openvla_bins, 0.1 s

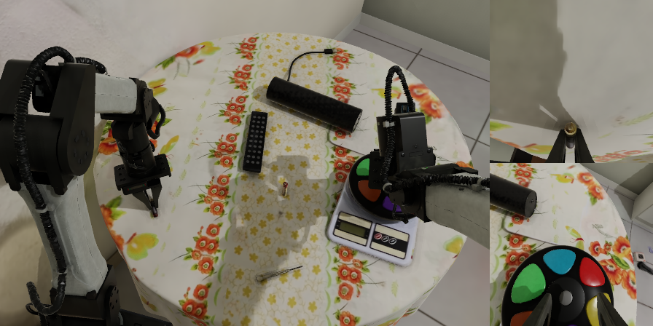R 288 3 752, 33 -14 93, 94 5 -32, 44. L -189 81 823, 10 80 59, 94 -26 20, 9. Camera 719, 0 -61 -80

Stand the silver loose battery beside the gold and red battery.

128 128 128 128 128 128 119 136 118 123 147 127 131 0
